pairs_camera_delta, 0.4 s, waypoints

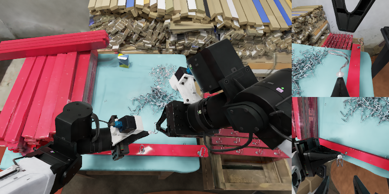R 50 69 411, -50 31 81, 86 14 48, 41. L -4 101 474, 91 -3 42, 22 89 -41, 1. Camera 569, 0 -48 -88

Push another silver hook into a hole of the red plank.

R: position x=-22 y=+10 z=+31 rotation rx=+1.8 ry=+0.5 rz=+0.3 grip=+1 | L: position x=+0 y=+1 z=+0 rotation rx=-0.2 ry=+0.2 rz=+0.1 grip=-1
